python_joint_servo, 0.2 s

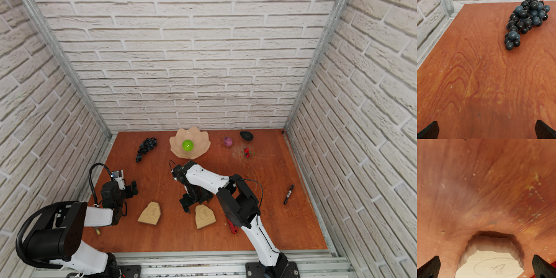R joints 47 130 103 -75 -3 17, 257 -17 30, -20 -11 -97, 48 -88 0, 92. L joints 4 94 20 44 -9 2, 372 358 55, 85 22 -48, 20 -98 -9, 92. Camera -74 -63 870, 67 -1 -74, -2 -100 -1
right.servo_j([0.816, 2.273, 1.801, -1.315, -0.061, 0.303])
right.gripper.move(0.092)
left.servo_j([0.071, 1.635, 0.357, 0.769, -0.156, 0.026])
left.gripper.move(0.092)

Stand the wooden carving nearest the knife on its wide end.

right.servo_j([0.804, 2.303, 1.805, -1.345, -0.074, 0.276])
